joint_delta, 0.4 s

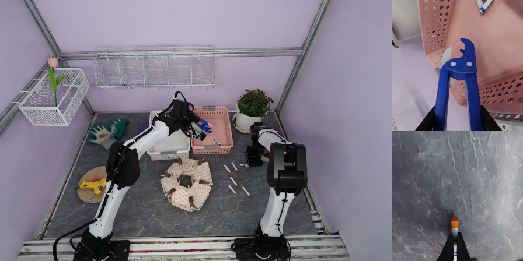R joints -4 113 78 -55 0 93, 355 -329 16, 0 1 -100, -99 13 0, 6. L joints -33 139 126 -26 7 111, 545 -65 131, 58 -52 -63, -29 59 -75, 48. Camera -136 -53 874, 64 -1 -77, -2 -100 0

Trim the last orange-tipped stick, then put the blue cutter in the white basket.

R501505499499500516494 L500500500500500500499
